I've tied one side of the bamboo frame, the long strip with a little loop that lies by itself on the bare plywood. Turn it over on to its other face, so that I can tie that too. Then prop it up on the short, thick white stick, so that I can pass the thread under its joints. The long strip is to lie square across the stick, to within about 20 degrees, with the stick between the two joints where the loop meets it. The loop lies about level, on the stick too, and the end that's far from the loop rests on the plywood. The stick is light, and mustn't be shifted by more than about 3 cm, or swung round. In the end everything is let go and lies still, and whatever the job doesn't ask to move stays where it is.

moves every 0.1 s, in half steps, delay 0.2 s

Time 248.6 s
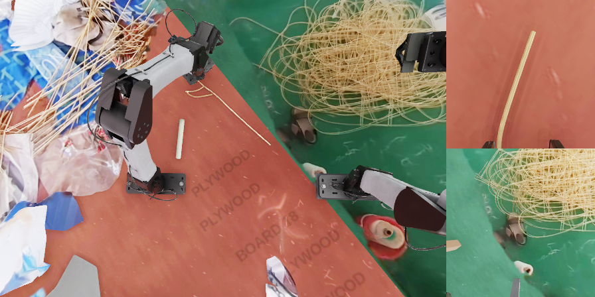C579 R587639325502586551600498500092 L447710352478594526575499567035

L485534477492500502500
L485532477492500502500
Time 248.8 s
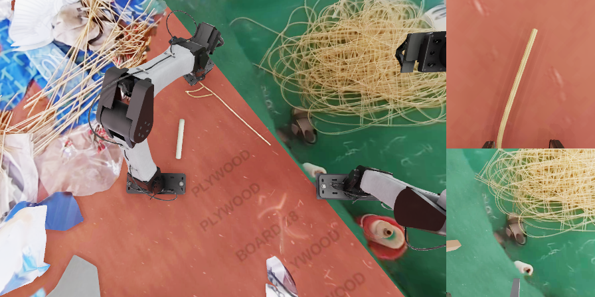C579 R587639325502586551600498500092 L447711352477594526575500567035

L485534475490500503500
L500500500500500500500
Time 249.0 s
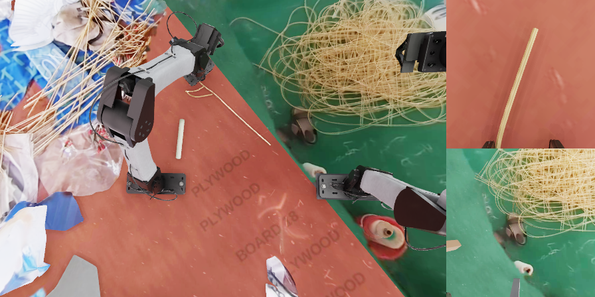C579 R587639325502586551600498500092 L447712353477594527575499567035

L500500500
hold
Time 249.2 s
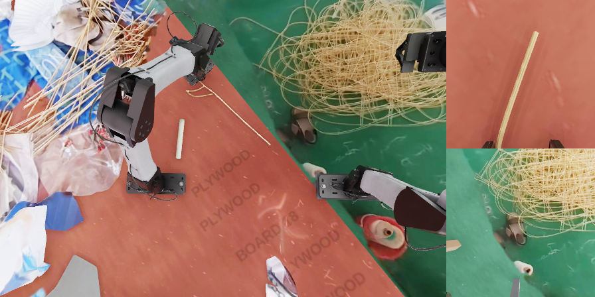C579 R587639325502586551600498500092 L447712353477593527575499567035

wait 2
L498500499
L498500499500500500466
L498500499500500500466
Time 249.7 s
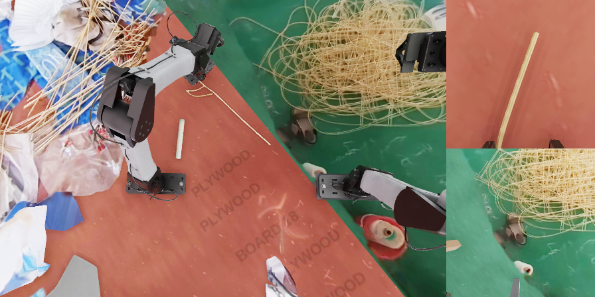C579 R587639325502586551600498500092 L447711353477593528575498567035

L498500499500500500489
L497502497498500501495
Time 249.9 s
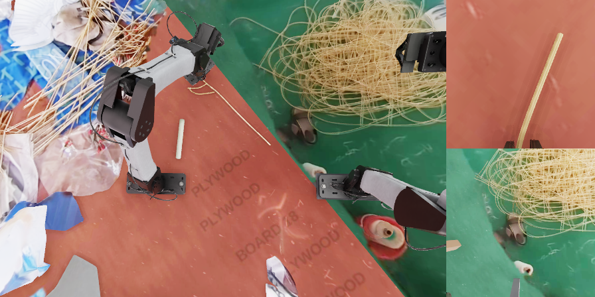C579 R587639325502586551600498500092 L447711353477593528575498567009

L499502496498500501495
L499500496498500501495
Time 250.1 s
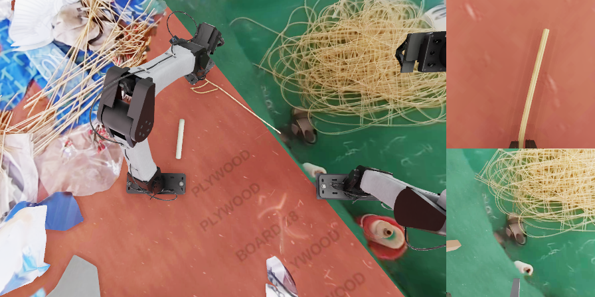C579 R587639325502586551600498500092 L447711353477593528575498567006

L499500496
hold
hold
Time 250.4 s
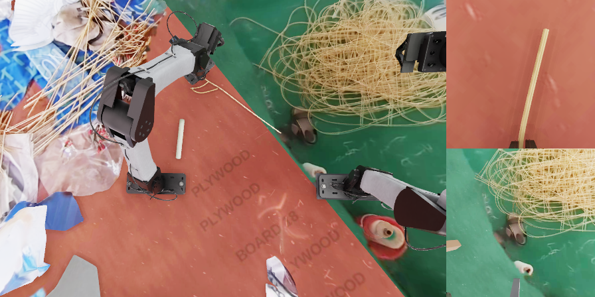C579 R587639325502586551600498500092 L447711353477593528575498567006

hold
R477502498499500502460 L499482498
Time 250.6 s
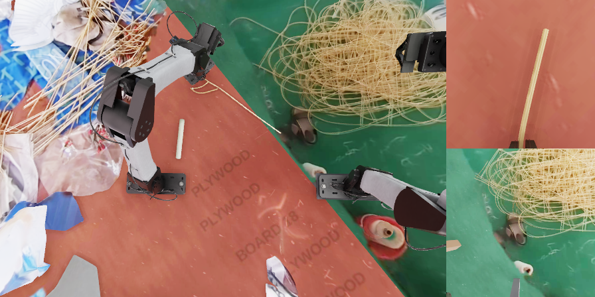C579 R587639325502586551600498500092 L447711353477593527575499567006

R453502497499498502460 L499464498
R427502494495496512469 L501444504505500494495
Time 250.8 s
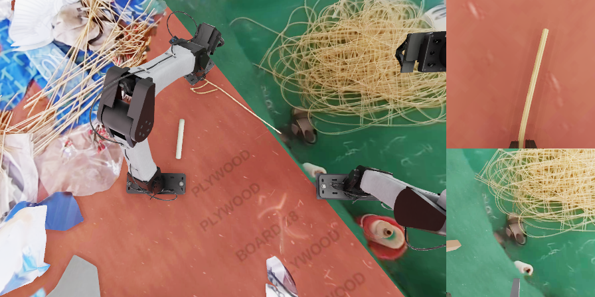C579 R586639325502586551600498500071 L447711352477594527575500567006

R420502490490498517487 L505428509512500490495
R416500489490500524494 L507412510517500487495
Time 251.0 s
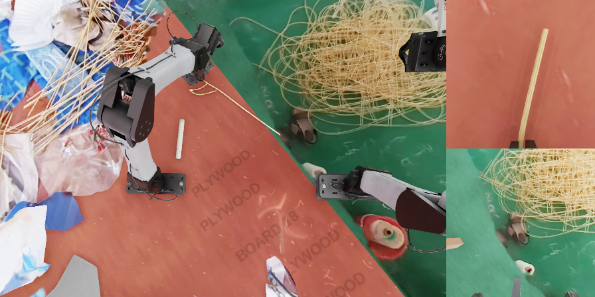C579 R580639326499587550600499505046 L446711351475594523575503567006

R443496498495504518500 L508422512517500487495
R439492499494502523500 L505428511522500481495
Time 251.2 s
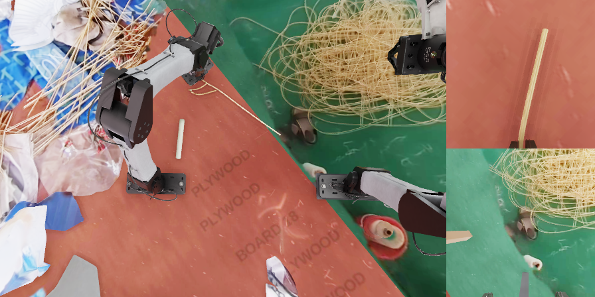C579 R573641324494589546600503507040 L446707351477594525575501567006

R424490497491498528500 L502432506524502476495
R412490497491494532500 L497434497524502474495
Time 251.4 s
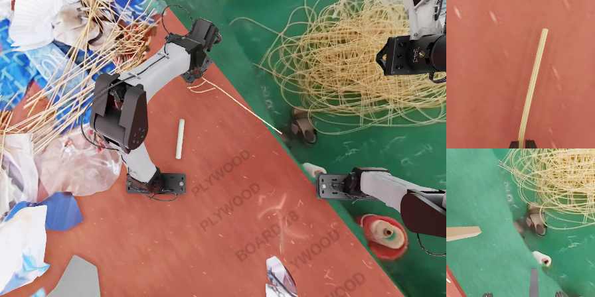C579 R570642324491589544600507506040 L447702352479593529575496566006

R405490496489494534500 L492438486521502473495
R402488493487494535500 L491446484521504473495
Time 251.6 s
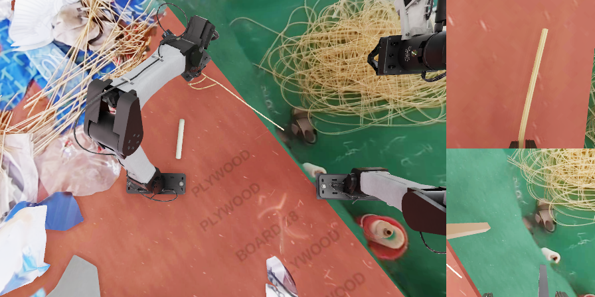C579 R563642324484590541599513508040 L447697352486592536573485566006

R404488492487494535500 L493452481519504474495
R404488492487496535500 L493454481521506473495
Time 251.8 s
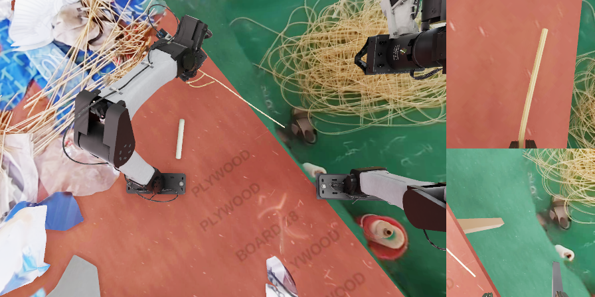C579 R555642323477590537597521510040 L446693352492590542572476566006

R402488493488494537500 L493454481521506473495
R403486495488494537500 L492458479519506474495
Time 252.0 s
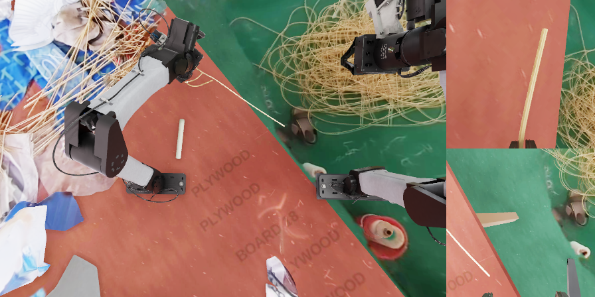C579 R548643322470590533595528511040 L446690351498588548570467564006

R400488494486494537500 L494456479521506473495
R398490492483492536500 L493458477523506472495
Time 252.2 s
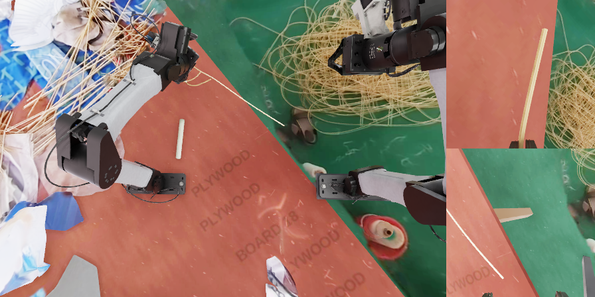C579 R543643322464588530593534512040 L445687351502586552568461562006

R402492491483492536500 L493460475522506475495
R403494489481492535500 L493462475521506473495
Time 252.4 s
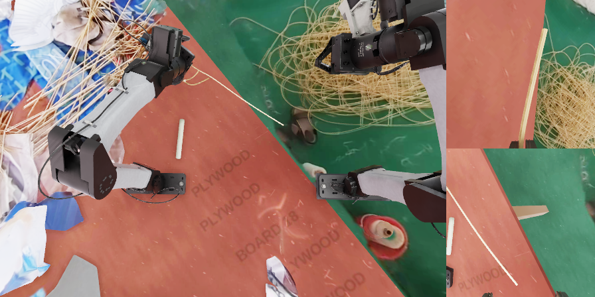C579 R533642322455585526589543514040 L444683349509580559564450558006

R400496487479492535500 L493462475521506471495
R406500486478492533500 L495466474521506473495
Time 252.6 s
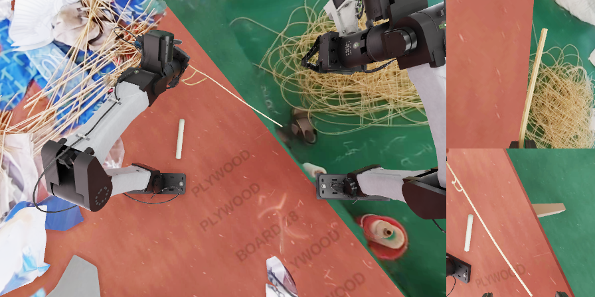C579 R526642322447582523585550515040 L443680348515576564561442555006

R406502484477490534500 L495464474521508471495
R405502480475490534500 L496464472522508469495
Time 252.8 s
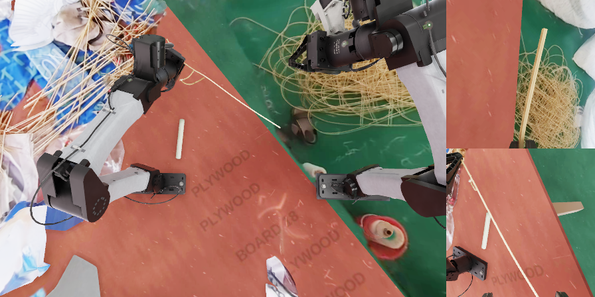C579 R518642322440578519580558515040 L441677347519570569557435551006

R411500480476490532500 L496466472521506471495
R412502478474488533500 L497466470521506471495
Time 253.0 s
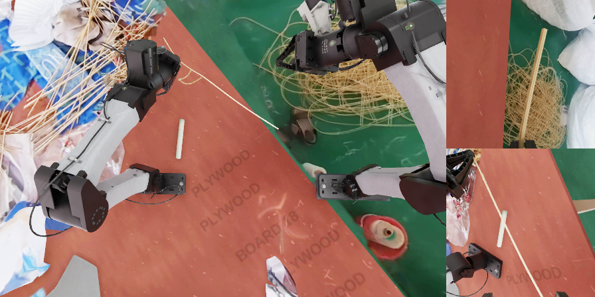C579 R510642321434573515575564516040 L440675346524564573552428546006

R408502479474488533500 L495464470524506468495
R421502477475488528500 L496470472521506471495
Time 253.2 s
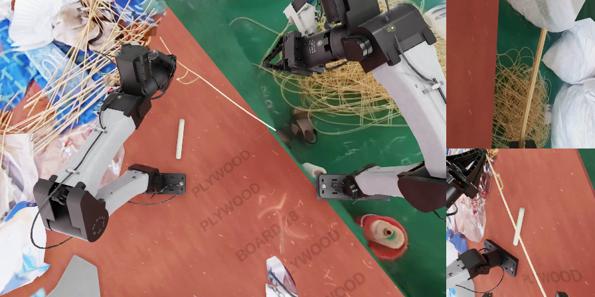C579 R504642321428568511569571515040 L440672345528557577547422541006

R420504475471486529500 L497470470520508469495
R416500476472486533500 L497468470522510467495
